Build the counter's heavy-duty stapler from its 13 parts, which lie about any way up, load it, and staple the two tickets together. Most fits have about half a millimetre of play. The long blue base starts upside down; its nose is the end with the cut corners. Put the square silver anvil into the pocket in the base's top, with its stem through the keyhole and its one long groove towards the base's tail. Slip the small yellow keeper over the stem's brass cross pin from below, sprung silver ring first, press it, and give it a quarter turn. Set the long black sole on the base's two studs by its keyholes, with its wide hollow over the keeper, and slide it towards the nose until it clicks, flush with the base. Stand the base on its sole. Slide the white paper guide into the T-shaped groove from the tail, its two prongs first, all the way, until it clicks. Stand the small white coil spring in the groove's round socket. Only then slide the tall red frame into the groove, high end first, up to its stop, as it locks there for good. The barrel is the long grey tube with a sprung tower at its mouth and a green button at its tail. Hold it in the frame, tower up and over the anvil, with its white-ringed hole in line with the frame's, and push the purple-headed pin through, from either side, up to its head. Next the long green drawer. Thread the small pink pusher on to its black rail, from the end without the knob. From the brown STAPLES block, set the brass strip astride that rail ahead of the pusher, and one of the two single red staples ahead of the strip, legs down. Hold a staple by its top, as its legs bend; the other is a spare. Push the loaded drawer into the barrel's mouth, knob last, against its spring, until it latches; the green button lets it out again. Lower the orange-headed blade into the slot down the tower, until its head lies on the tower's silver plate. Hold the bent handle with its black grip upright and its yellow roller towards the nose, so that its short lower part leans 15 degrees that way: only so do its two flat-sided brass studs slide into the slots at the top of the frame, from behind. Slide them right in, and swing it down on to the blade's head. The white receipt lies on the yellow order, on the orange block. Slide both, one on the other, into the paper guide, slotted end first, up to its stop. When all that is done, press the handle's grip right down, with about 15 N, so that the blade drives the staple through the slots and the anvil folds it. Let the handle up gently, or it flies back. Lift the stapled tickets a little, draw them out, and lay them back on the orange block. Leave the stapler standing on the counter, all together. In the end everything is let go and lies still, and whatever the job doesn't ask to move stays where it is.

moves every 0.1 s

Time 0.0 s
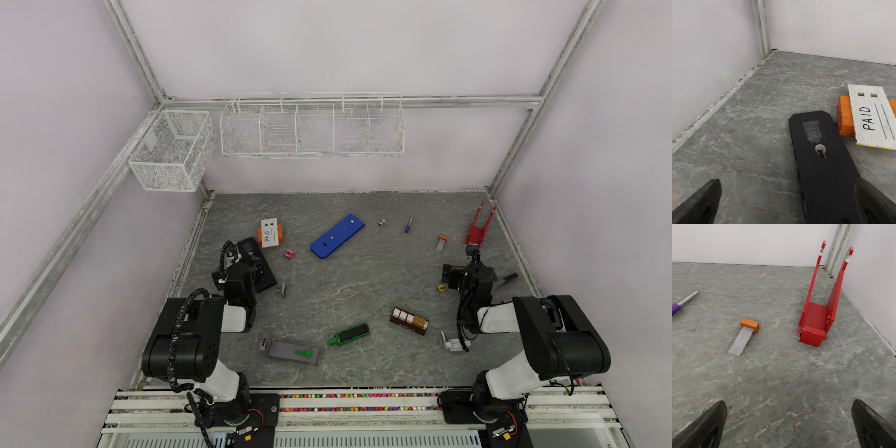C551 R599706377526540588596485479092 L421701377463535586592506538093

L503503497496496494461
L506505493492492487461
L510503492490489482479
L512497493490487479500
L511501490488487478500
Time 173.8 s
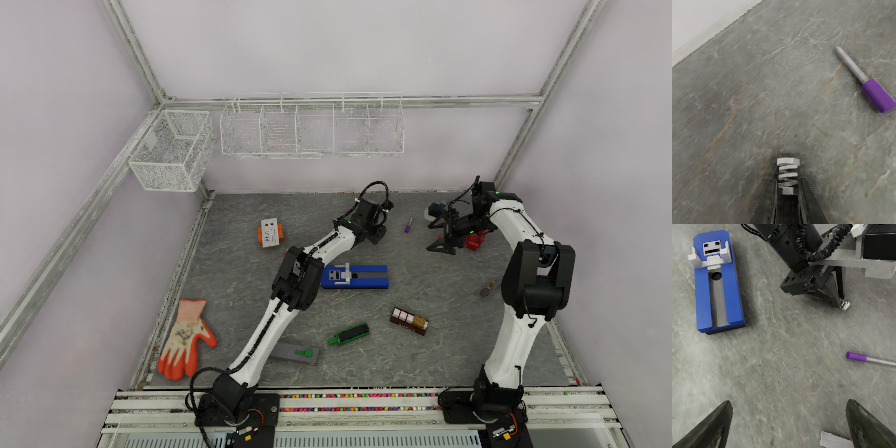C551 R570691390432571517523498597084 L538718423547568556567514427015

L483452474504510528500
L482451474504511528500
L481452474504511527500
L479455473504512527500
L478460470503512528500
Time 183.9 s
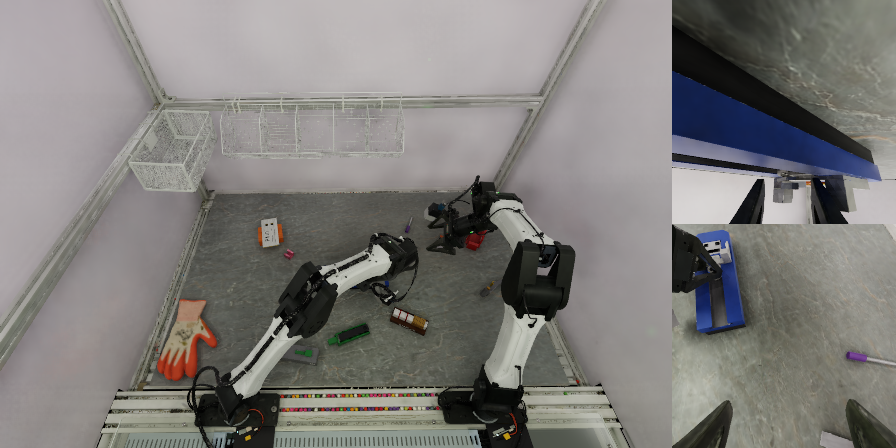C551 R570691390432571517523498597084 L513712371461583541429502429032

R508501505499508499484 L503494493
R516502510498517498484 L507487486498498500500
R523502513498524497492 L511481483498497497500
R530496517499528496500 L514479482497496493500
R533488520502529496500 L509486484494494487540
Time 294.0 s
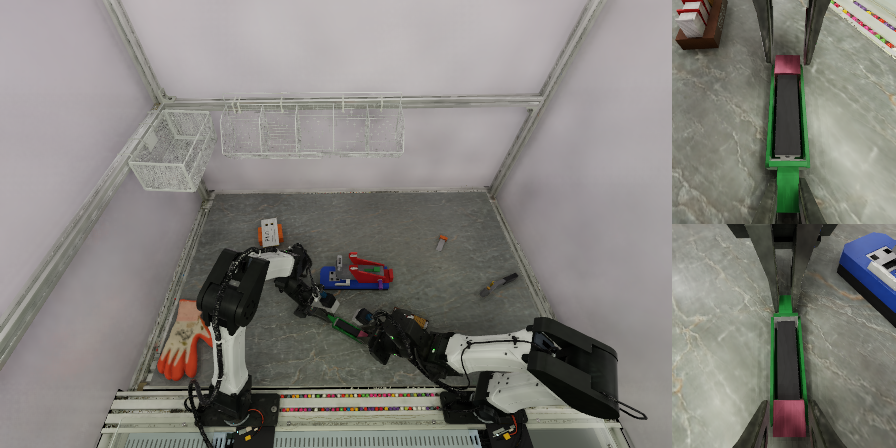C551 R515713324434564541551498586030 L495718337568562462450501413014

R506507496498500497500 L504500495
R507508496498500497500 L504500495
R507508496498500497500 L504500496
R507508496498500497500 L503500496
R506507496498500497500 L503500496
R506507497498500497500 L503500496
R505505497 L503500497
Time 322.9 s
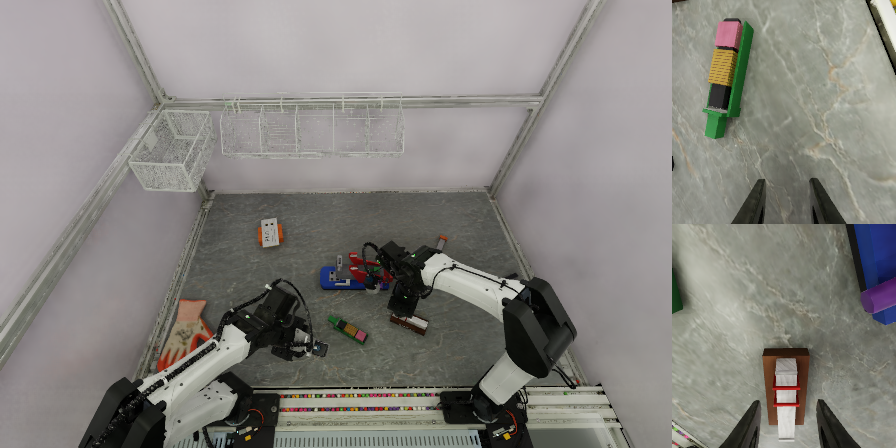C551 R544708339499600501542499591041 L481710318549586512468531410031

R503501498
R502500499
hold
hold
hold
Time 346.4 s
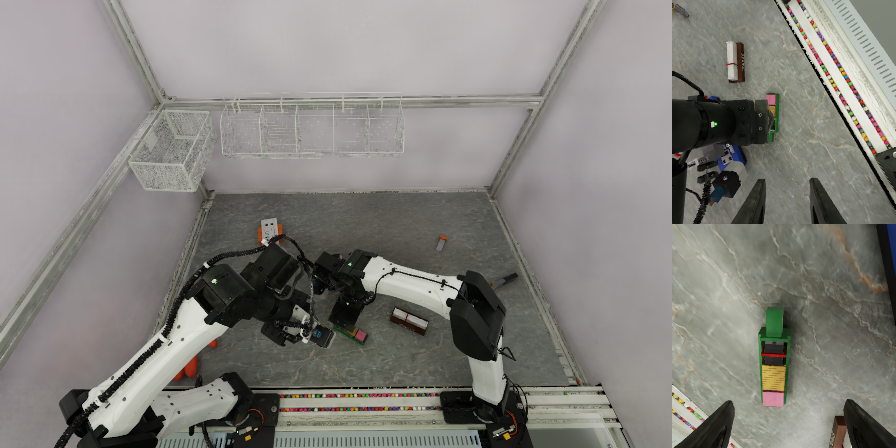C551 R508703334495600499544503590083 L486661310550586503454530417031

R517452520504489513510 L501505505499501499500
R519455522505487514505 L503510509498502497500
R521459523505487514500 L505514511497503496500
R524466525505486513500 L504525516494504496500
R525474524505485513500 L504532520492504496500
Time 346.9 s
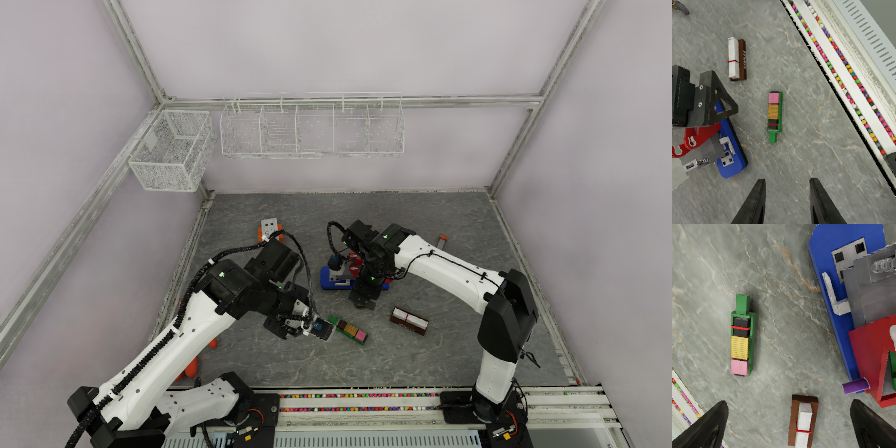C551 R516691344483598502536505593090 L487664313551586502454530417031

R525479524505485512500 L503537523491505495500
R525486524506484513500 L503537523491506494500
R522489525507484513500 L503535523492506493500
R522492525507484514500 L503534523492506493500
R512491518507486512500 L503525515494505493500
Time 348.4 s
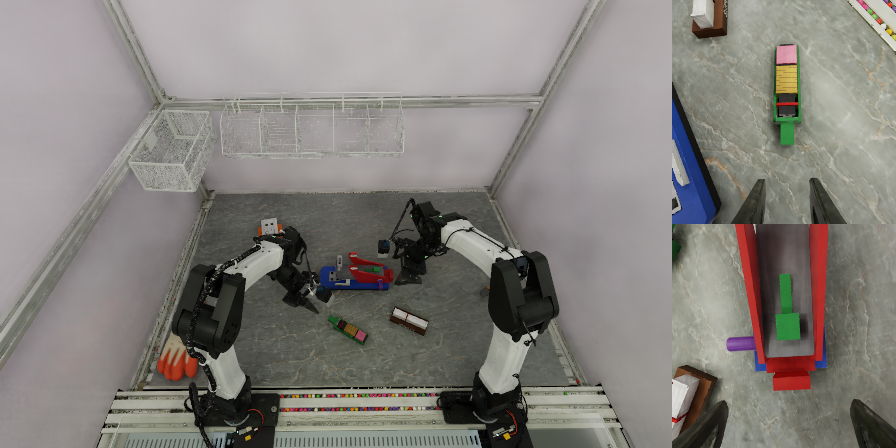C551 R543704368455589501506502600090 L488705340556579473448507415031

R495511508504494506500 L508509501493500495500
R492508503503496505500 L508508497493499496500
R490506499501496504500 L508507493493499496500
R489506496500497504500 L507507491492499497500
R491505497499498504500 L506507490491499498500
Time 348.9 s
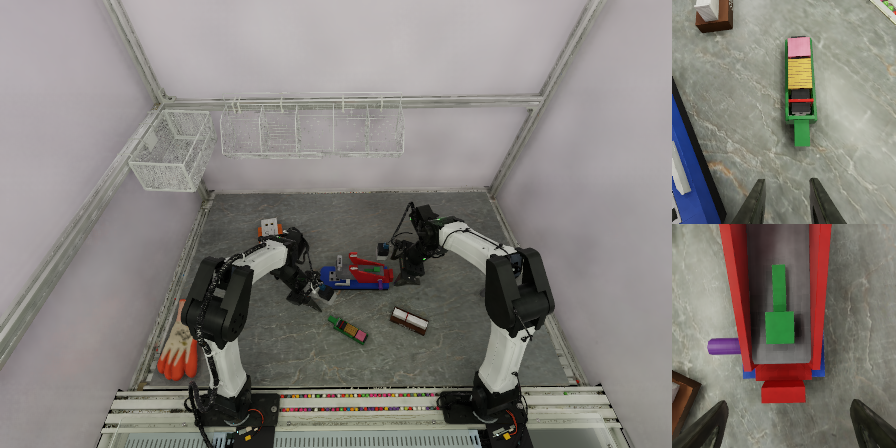C551 R543708370453588501502500600090 L490709343557577472448508415031

R491503496499498504500 L506507486491499498500
R492501497500498503500 L506506485491499498500
R492500497500498503500 L506506483491499498500
R493500496500498503500 L505507481490499499500
R493500496500498503500 L503507481490499499500
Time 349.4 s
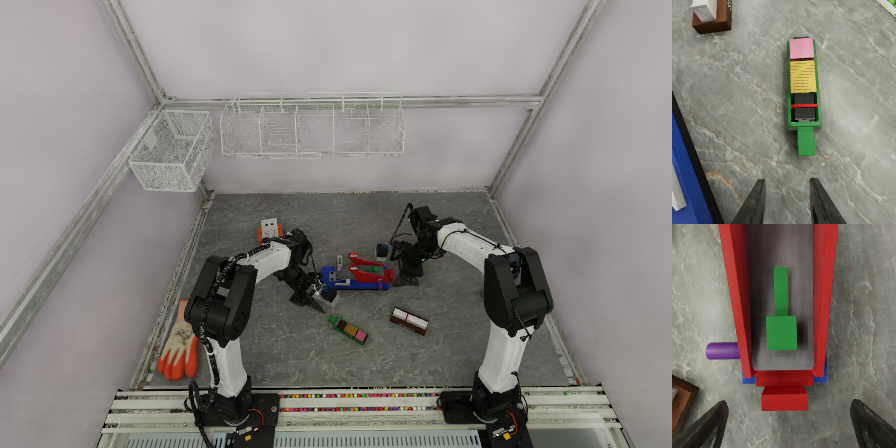C551 R542709370453588500501500600090 L492711343557577472448508415031

R494499497499499503500 L501505483490499499500
R496498499 L500504484491498499500
R498498500 L500503484491498499500
L500503484490499499500
L500501487492499499500
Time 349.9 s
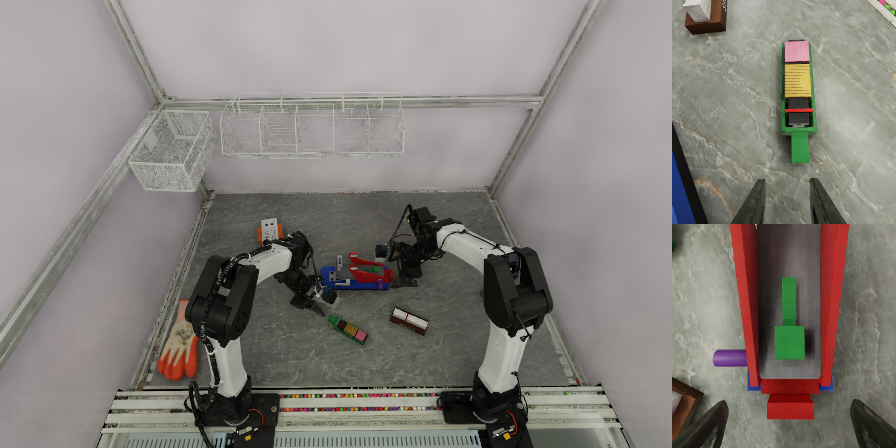C551 R541709369450587499500501600090 L492712341558576470448506415031

L500500490494499499500
L499499492496500500500
L499499495
L499499498
hold
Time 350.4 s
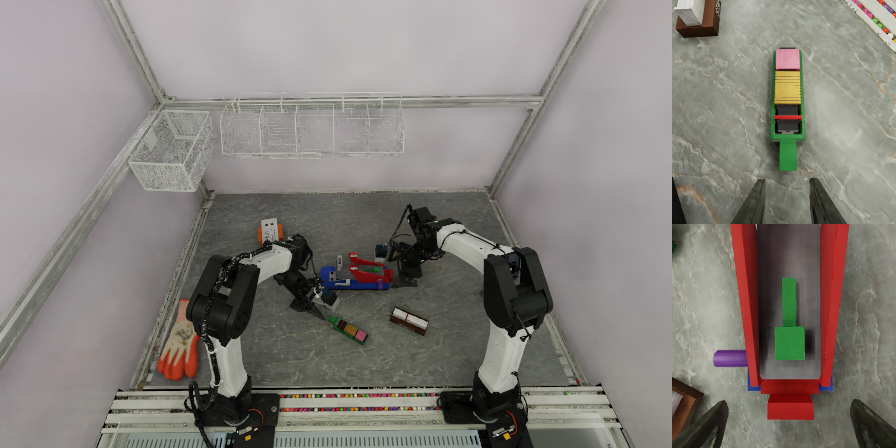C551 R541709369450587499500501600090 L492712339559574466449501414031

hold
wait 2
R496506503501500500500 L505504500501499500500
R493511505502501500500 L508508499
R492513505 L509510499
R491516502 L508510500
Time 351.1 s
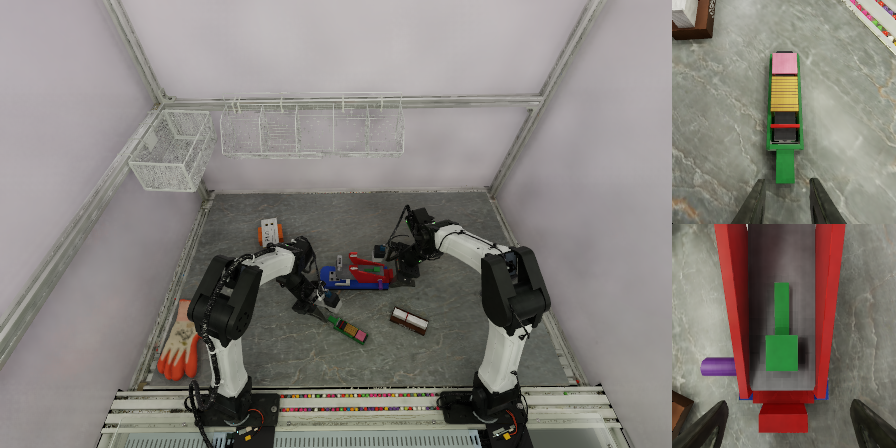C551 R539710370450586501500499600090 L493713337558574465448500414031

R493515500 L507510502
R494514500 L506510502
R496511500 L505508502
R496510499 L505507501
R497511498499501499500 L504507500
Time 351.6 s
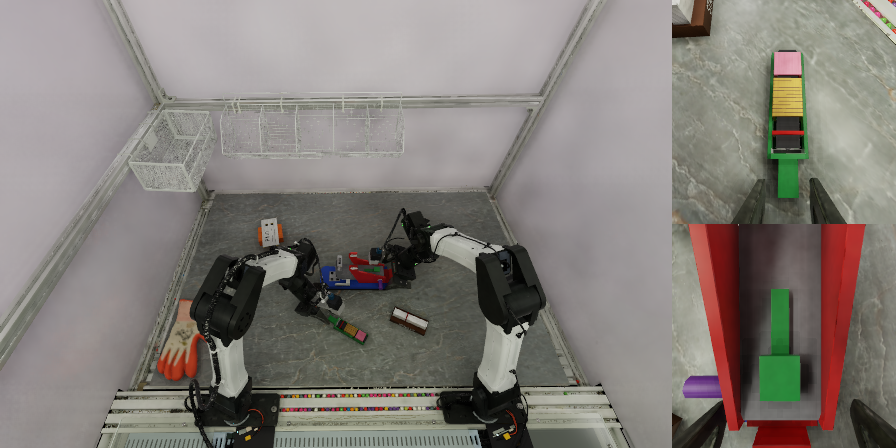C551 R537714370449586501500499600090 L495716336558574466449500414031

R497512496 L504507498
R498512497498500498500 L504507499
R498510497 L503504501
R499507498 L503503503
R499504499 L502502503
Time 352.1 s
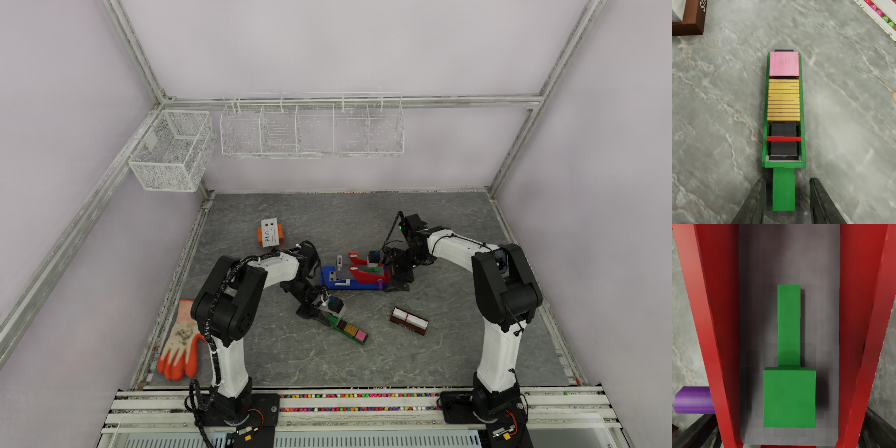C551 R536717369450586499499500600090 L496717335558574466449500414031

R500503500 L502502503
R500503500 L502502502
R500503500 L502502502
R500503500 L501502502
R500503500 L501501501
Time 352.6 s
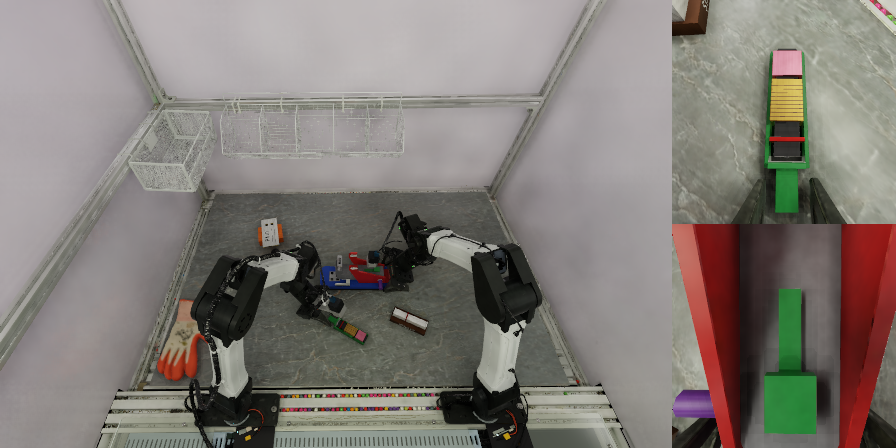C551 R536717369450586499499500600090 L496718336558574467449501414031

R501502500
R502502500
hold
hold
hold
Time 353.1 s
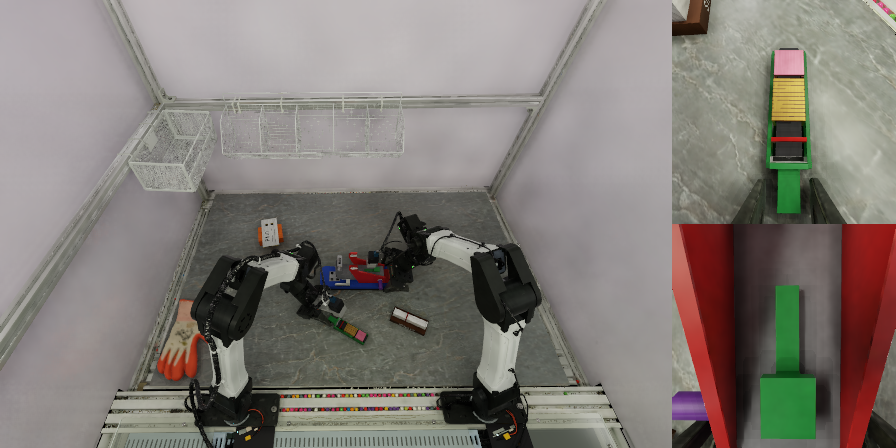C551 R536717369451587500500500600090 L496718336559574467450502414031

R501500499500500500460 L500500500499501500469
R500500499500500500460 L500499500499501500469
R500500500500500500460 L500499500499501500486
R500500500500500500460 L499499500500501500487
R500500500500500500460 L499499500500501500487
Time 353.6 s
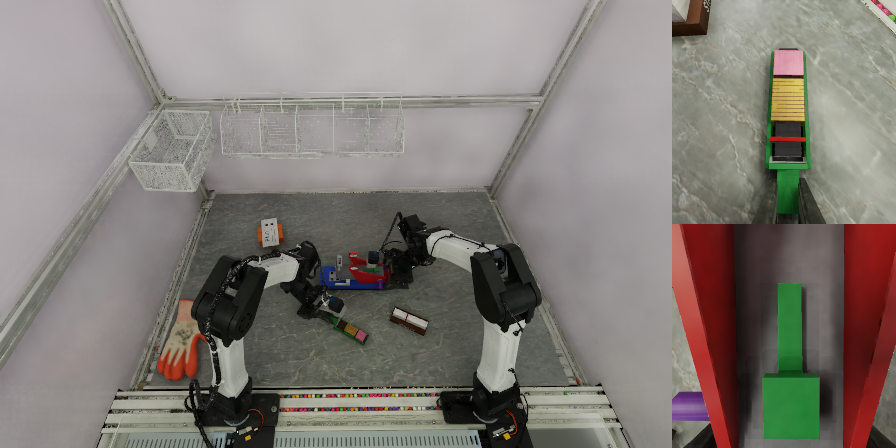C551 R536717369451587500500500600072 L496718336559574467450501414013

L499491498499500501490
L498483497498499502490
L498468499
L498455502501498501490
L498455504502498500490
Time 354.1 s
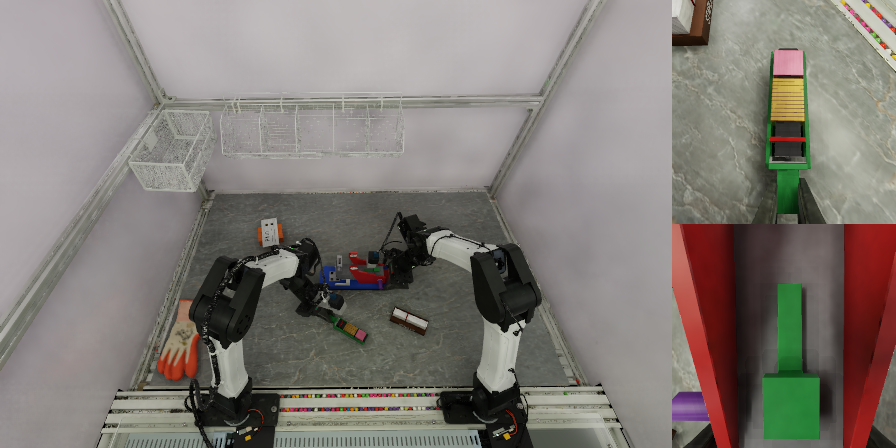C551 R536717369451587500500500600072 L496711335558573464449498414014

L495451504503497500490
L493452503501496501490
L492450502501495501490
L488447507502494501490
L483447510502492501490
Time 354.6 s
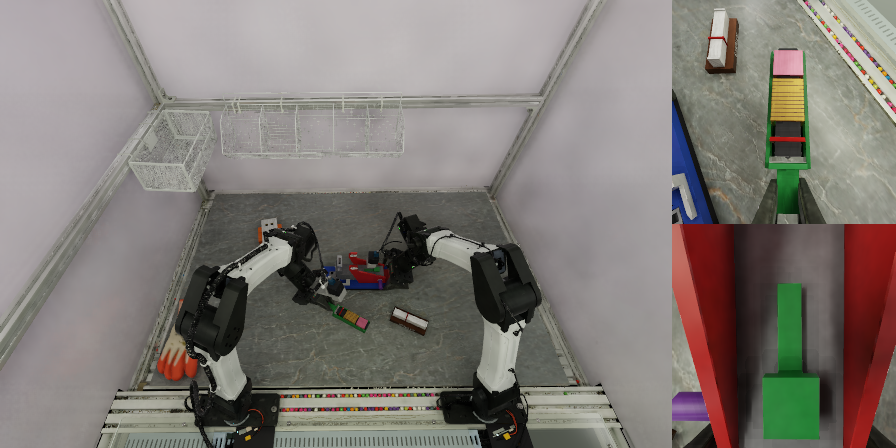C551 R536717369451587500500500600072 L495695337559573467452499412014

L481450511502492502490
L476456514501492502490
L472459516501492502490
L470463517501491503490
L467471520501491503490
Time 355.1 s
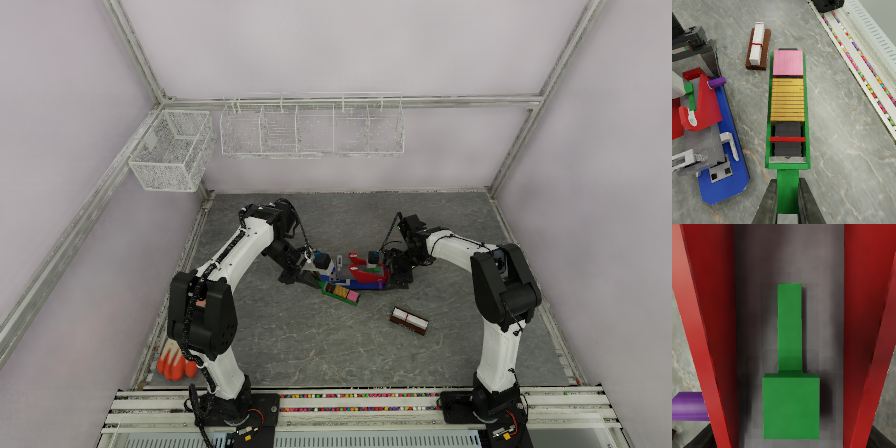C551 R536717369451587500500500600072 L487679346563574476463501407014

L465480521500492504490
L464486523499492504490
L464493526500491504490
L465497528501491504490
L465499530502491504490
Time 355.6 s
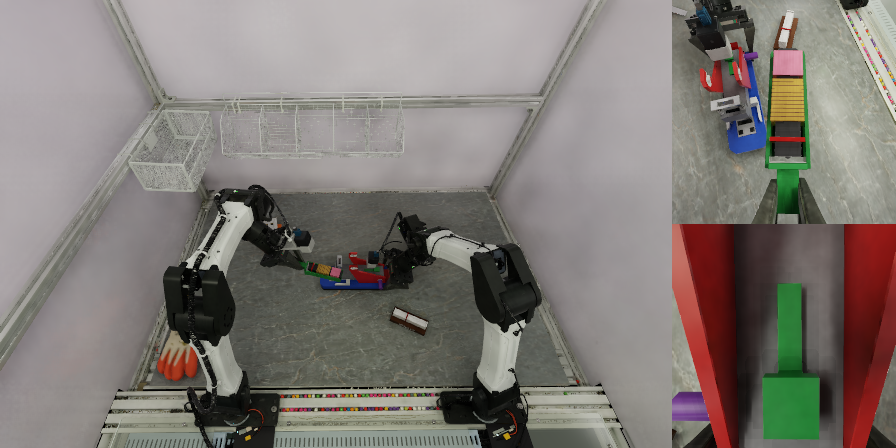C551 R536717369451587500500500600072 L475674358565574484476500403014

L474500521502494504490
L476507521502492504490
L476513523501491504490
L473518531502488504490
L477515528503489504490
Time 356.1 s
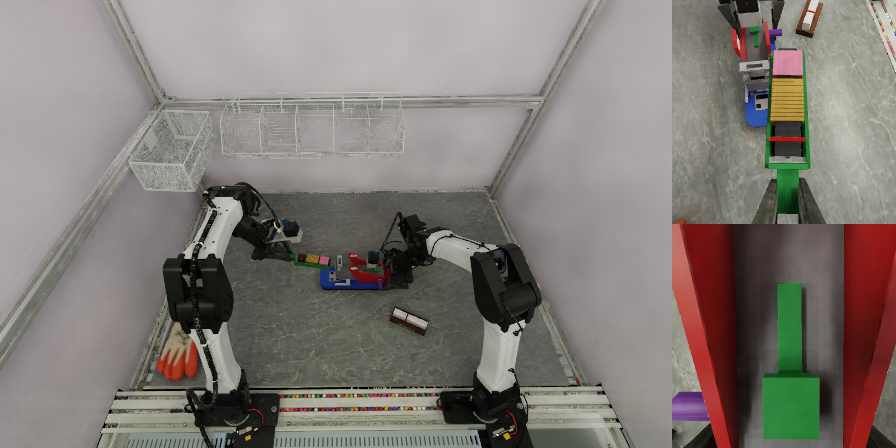C551 R536717369451587500500500600072 L467679366566575490487498401014

L484522524504490505490
L490529520504491504490
L491537518503491504490
L493542516504493504490
L495540515506494504490
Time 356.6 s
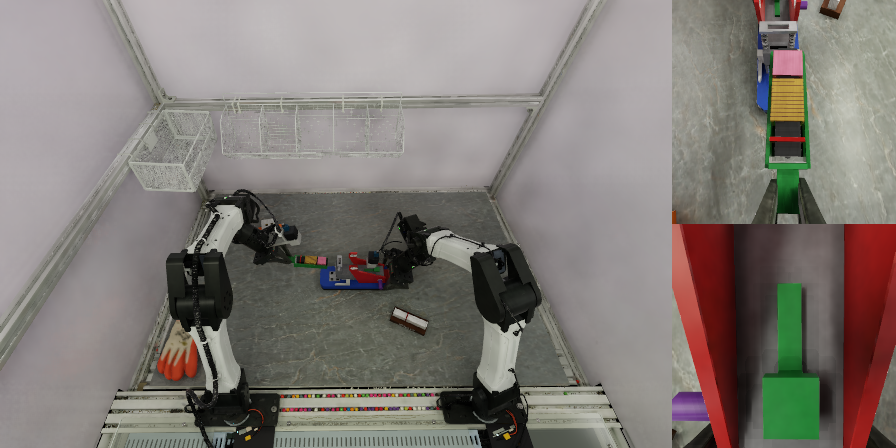C551 R536717369451587500500500600072 L466690370566575495495498400014

L496535513506496504490
L496530513505497504490
L495525513506497503490
L495523511505498503490
L495518507504498503490
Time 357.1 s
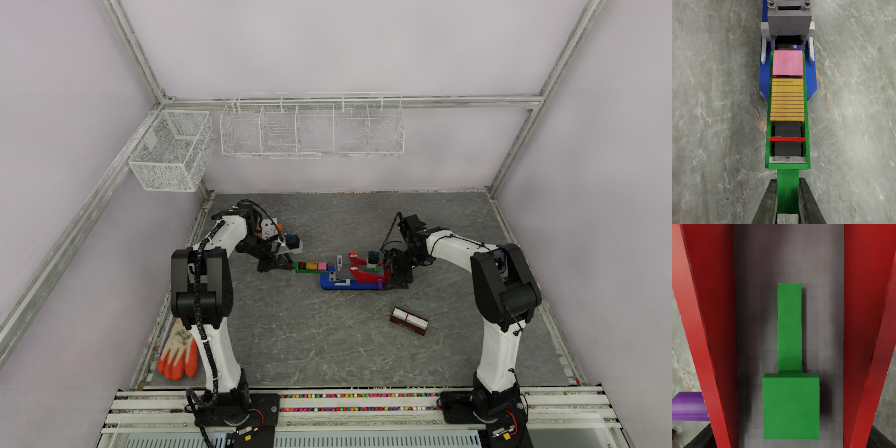C551 R536717369451587500500500600072 L465701372565576498497499400014

L499511506503498503490
L501506504502498503490
L504504502502498503490
L505503501502499503490
L505503499502499503490
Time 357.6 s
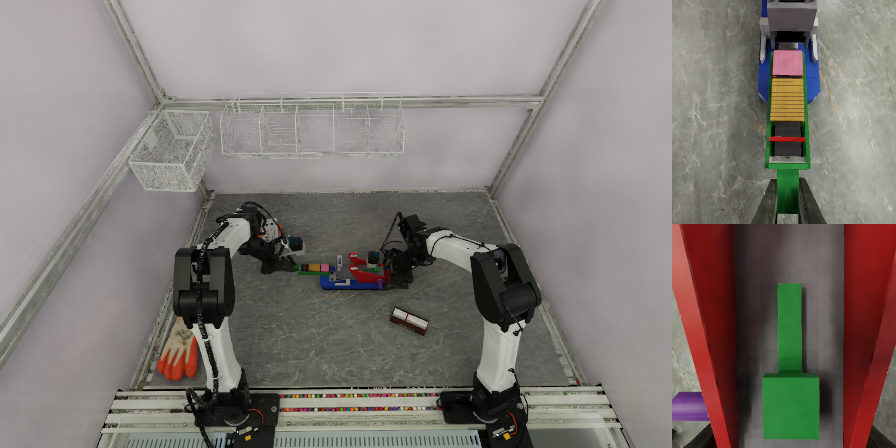C551 R536717369451587500500500600072 L467703372565576497498499400014

L505500500502499503490
L502499501503499503490
L500498502504499503490
L497498503504499503490
L496497503504499503490
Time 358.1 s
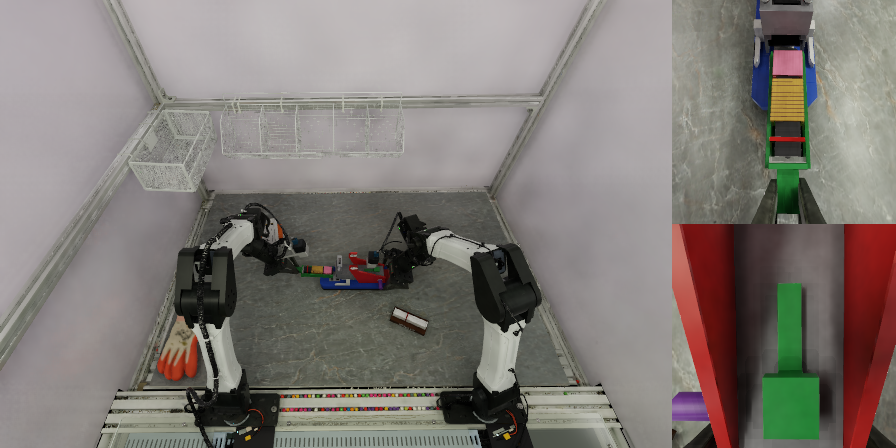C551 R536717369451587500500500600072 L469704371565576496497497400014

L496496504504499503490
L496496504504499503490
L497496503504499502490
L498495503504499502490
L498495502503499501490
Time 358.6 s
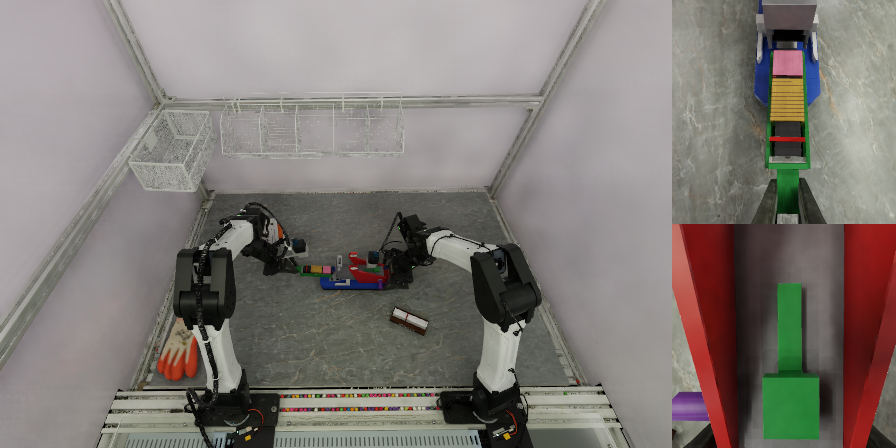C551 R536717369451587500500500600072 L469704371564577498498499400014

L499496502
hold
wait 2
L502501500
L504501500
L505501500
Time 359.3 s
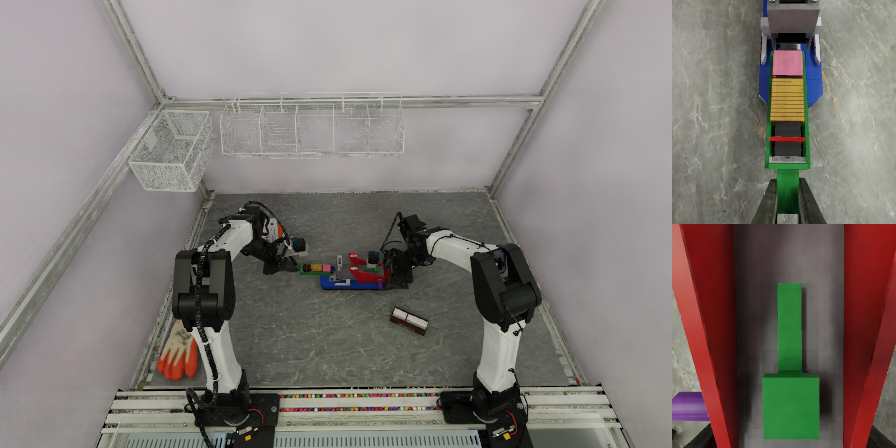C551 R536717369451587500500500600072 L469703372563578500499501400014

L506501499499499499490
L507501498
L507501497
L506499498
L504497500
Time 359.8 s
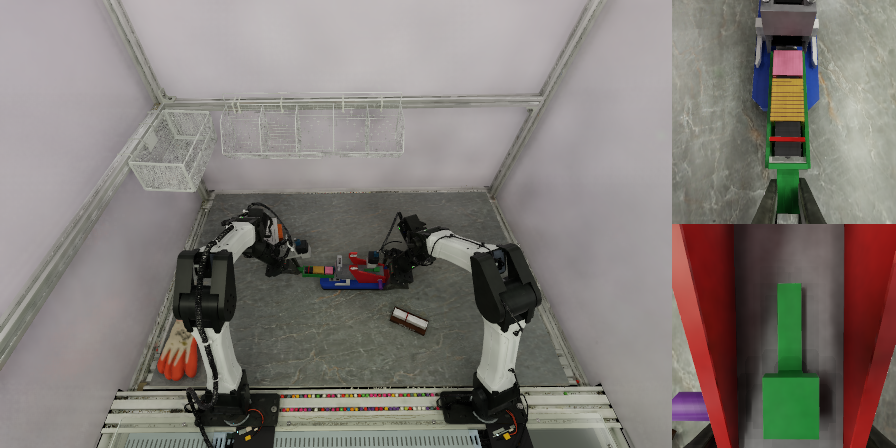C551 R536717369451587500500500600072 L470704370563578499500499400014

L503497501
L502497501
L502497501
L502497501
L502498501
L502498501
L502498500
L501498501
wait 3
L495499500500501500490
L490499499
L488498502
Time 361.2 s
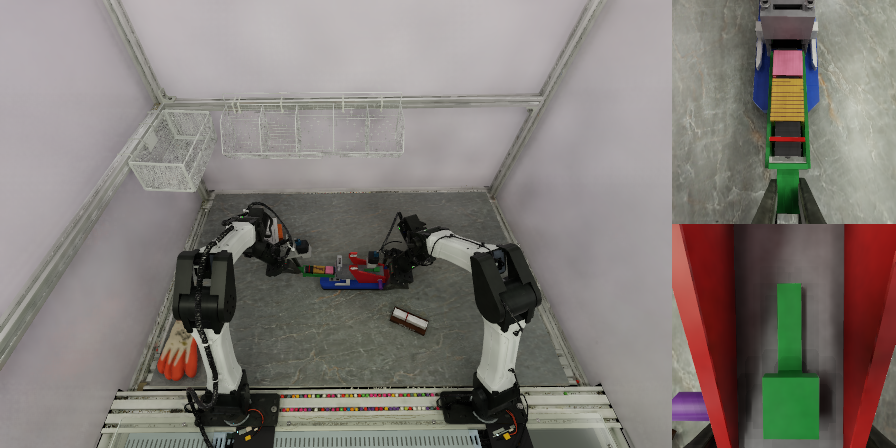C551 R536717369451587500500500600072 L470704370563578499499500400014

L487497505
L490498506
L493500504
L499504500
L503505499
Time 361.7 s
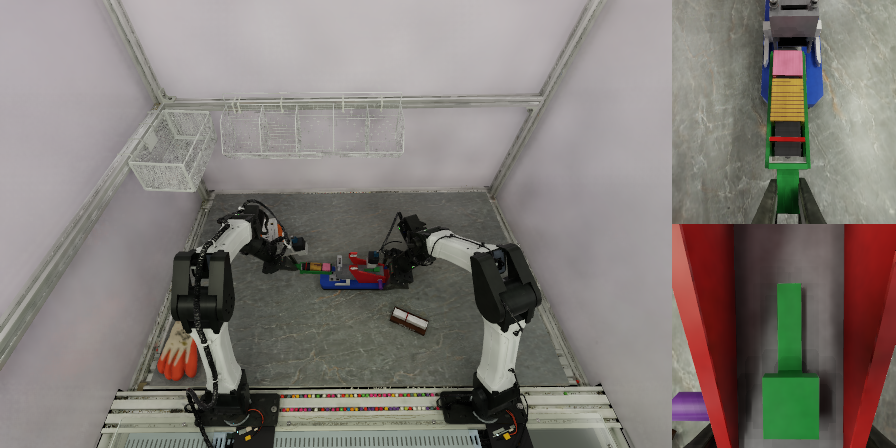C551 R536717369451587500500500600072 L468702372563578501499502400014

L505506500498500499490
L506506500
L506506499
L507506497
L507507495
L505506495
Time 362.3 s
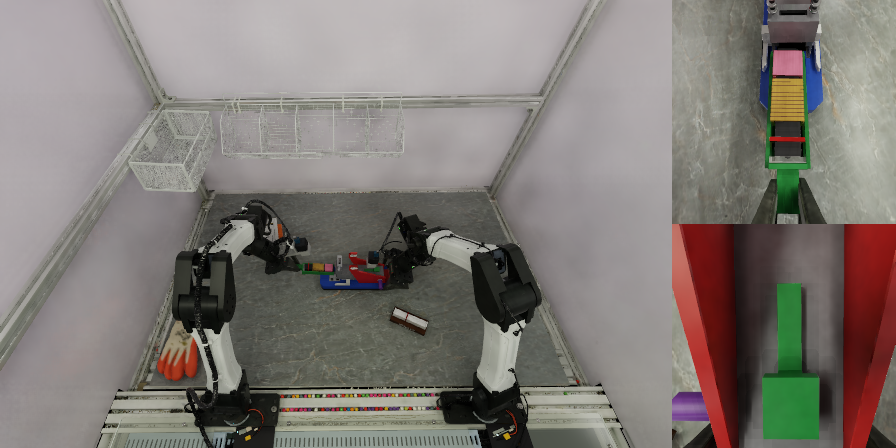C551 R536717369451587500500500600072 L470703371563578500499502400014

L503505496
L502502498
L501502498
L501502498
L501502498
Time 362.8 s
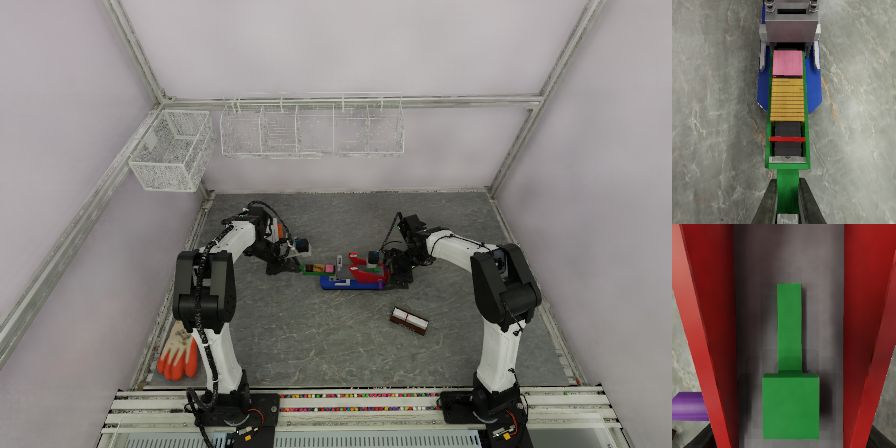C551 R536717369451587500500500600072 L471703371563578500499501400014

L501502498
L501501498
hold
hold
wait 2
L495500499
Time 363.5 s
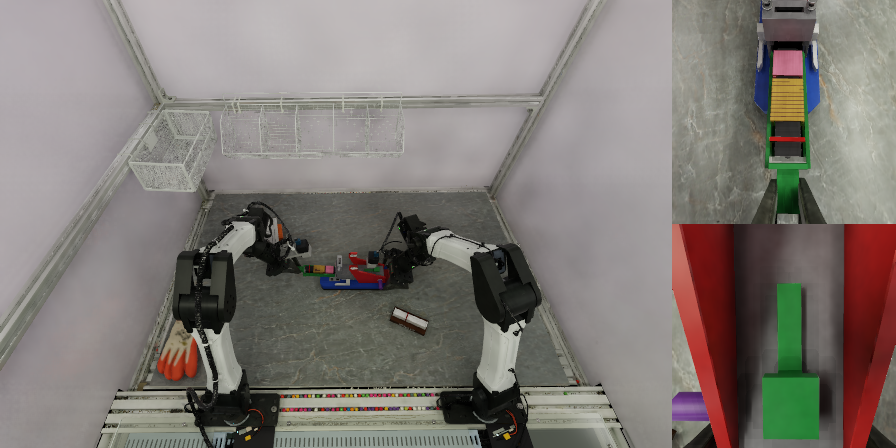C551 R536717369451587500500500600072 L471704371563577500499500400014

L489500499499500500490
L487499501
L487499505
L489499505
L492499505
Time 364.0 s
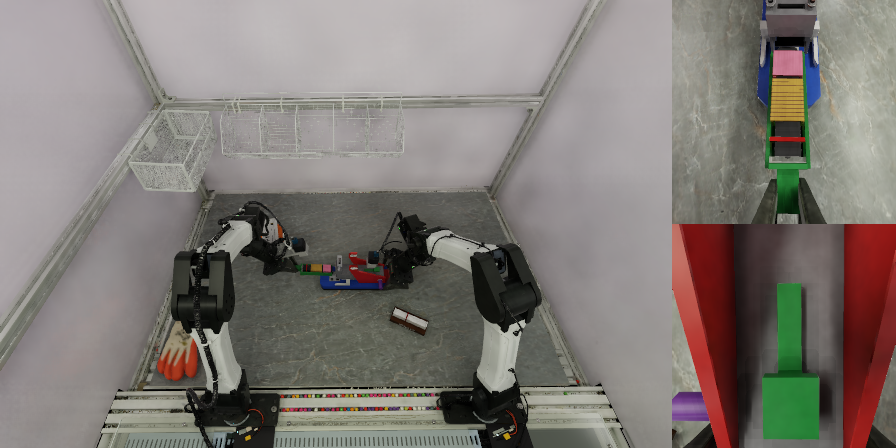C551 R536717369451587500500500600072 L469703371564577500500501400014

L498502503
L502503503
L504503503500500500490
L505503503
L505504502
L506504500
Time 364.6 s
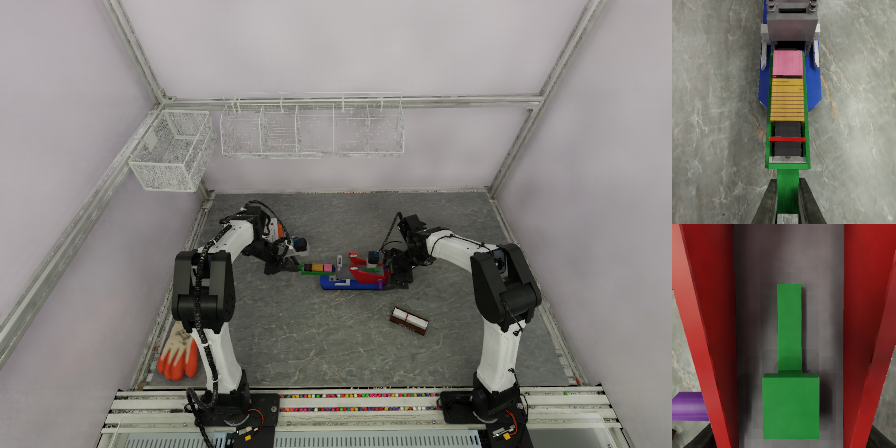C551 R536717369451587500500500600072 L470703371564577500499501400014

L505504498
L503503498
L501501499
L500500501
hold
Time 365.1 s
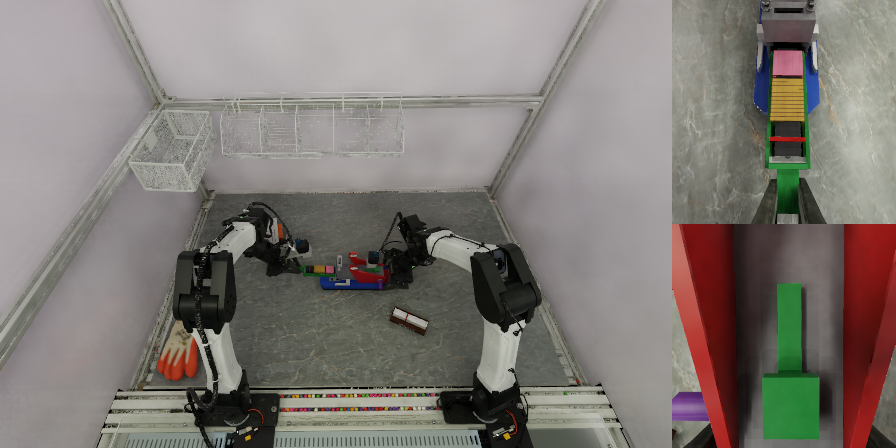C551 R536717369451587500500500600072 L471704371564577500500500400014

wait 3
L502500501
L505500501
L507500501
L508499500
L507500500
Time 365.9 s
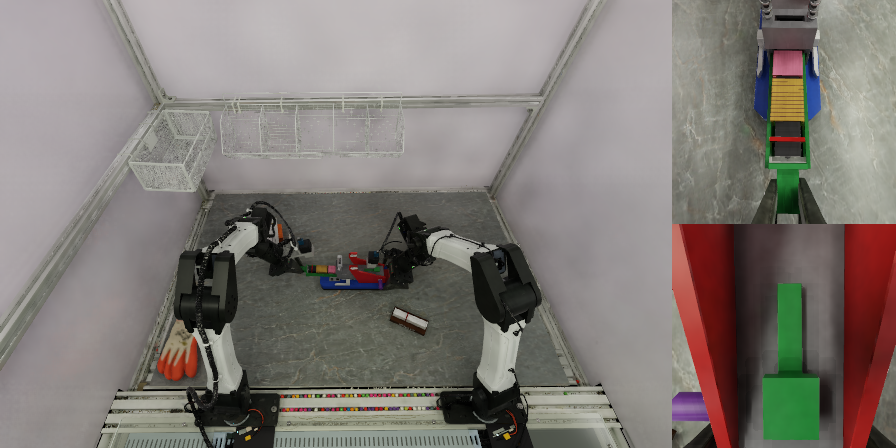C551 R536717369451587500500500600072 L473704371564577499499500400014

L508499501500500500490
L507499501
L507499500500501499490
L505499501
L503499501
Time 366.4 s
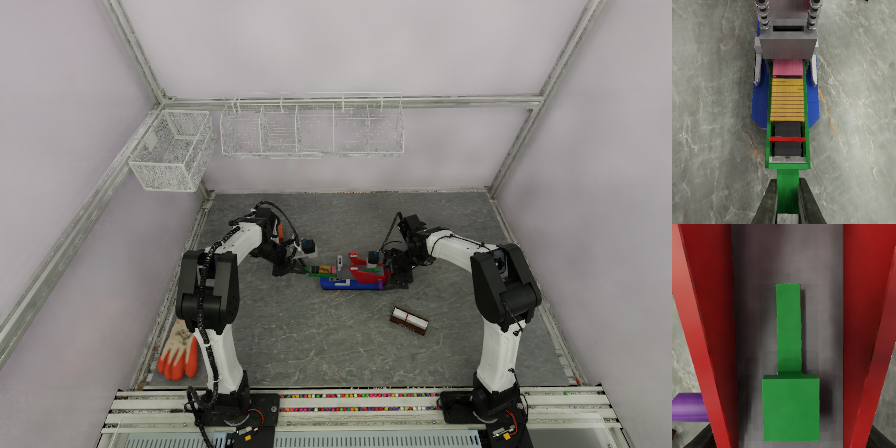C551 R536717369451587500500500600072 L475704370564577499499500400014

L502499501
L502499501
L502499501
L502499501
L502499501
L502499501
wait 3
R504505497498500497490 L506499502501499500490
R507511494496500495490 L512499504502499501490
R509514492495500494490 L519500504
R510517491495501493490 L522500504
R509517491495501493490 L524502504
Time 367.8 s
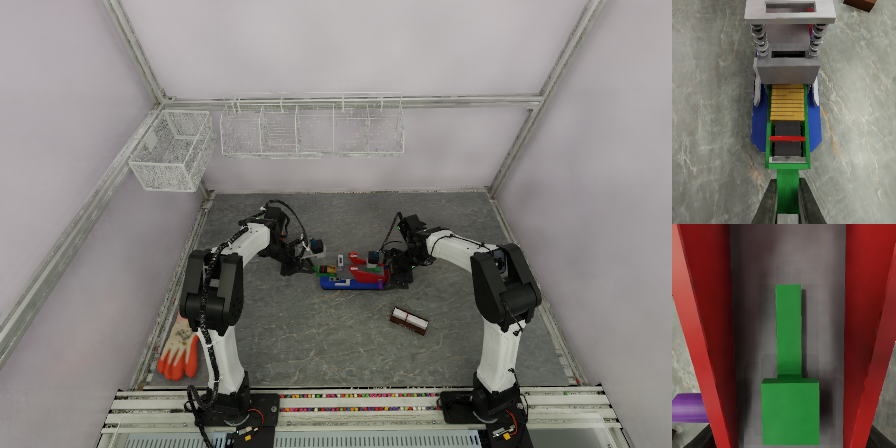C551 R536717369451587500500500600072 L481704371564577499498500400014

R509516492495501494490 L526503503
R509517491495500494490 L530503503
R509517491495500494490 L531503503501498499490
R509517491495500494490 L526503503
R509516491495501494490 L523503502501499498490
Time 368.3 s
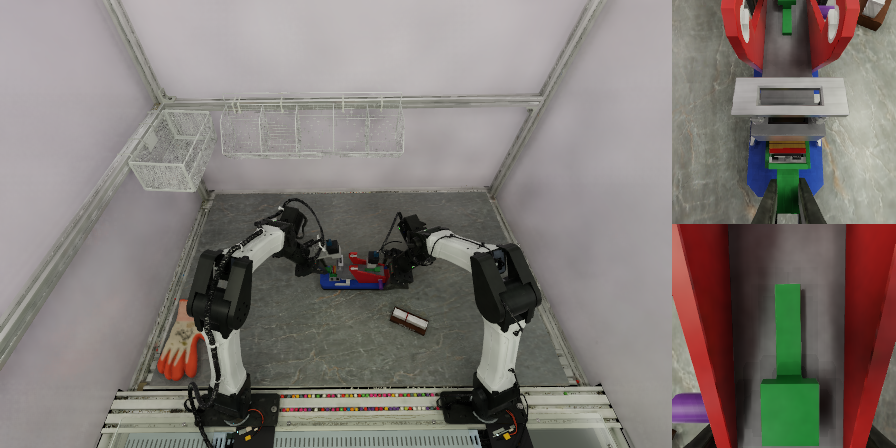C551 R536717369451587500500500600072 L492704370562578499499500400014

R509517491494501494490 L520502502501501497490
R509517491494501494490 L520502502502502496490
R505515491495500495490 L521499501502503494490
R501513492496499498490 L524496500502504492490
R498511492496499499490 L524495500502505491490
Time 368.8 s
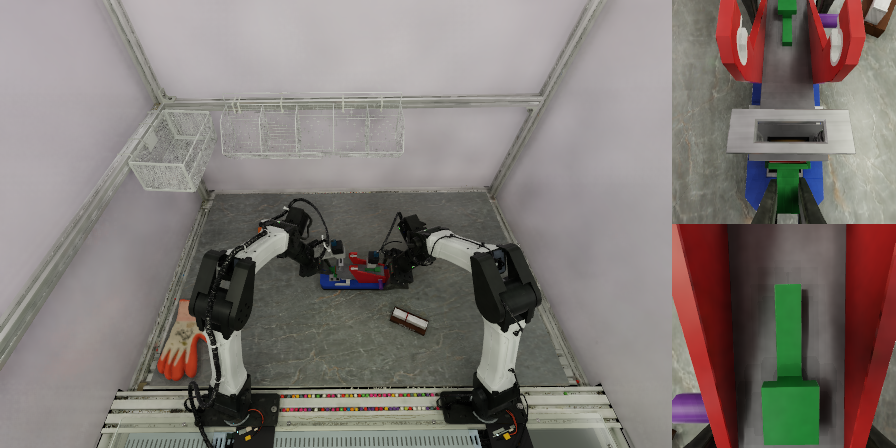C551 R536717369451587500500500600072 L494704370562578500500500400014

R496510492496498499490 L526495499502506491490
R496510492496498499490 L525495499502505491490
R497511492496498499490 L524494499502505491490
R498509494497499499490 L516497500501504493490
R499507495497499499490 L510499500501502495490
